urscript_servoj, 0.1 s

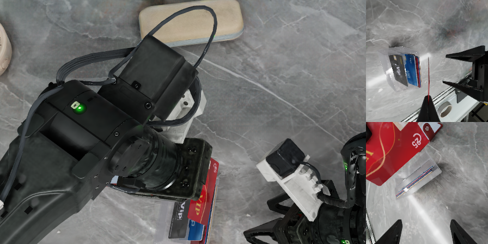R joints 20 77 39 -20 -35 -8, 252 -117 88, 20 68 -70, 66 -63 -42, 65. L joints -39 113 102 -64 25 -27, 291 -22 157, -8 -47 -88, -25 -84 47, 0. Camera 156 1 752, 34 -2 -94, -6 -100 0
servoj([0.3407, 1.3465, 0.6788, -0.3490, -0.6190, -0.1483]) # right
rq_move(82) # right
servoj([-0.6836, 1.9679, 1.7797, -1.1162, 0.4291, -0.4683]) # left
rq_move(254) # left

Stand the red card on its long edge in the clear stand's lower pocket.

servoj([0.3681, 1.3392, 0.7531, -0.4456, -0.5534, 0.0972]) # right
rq_move(100) # right
servoj([-0.7324, 2.0501, 1.8826, -1.3045, 0.2026, -0.5046]) # left
rq_move(255) # left
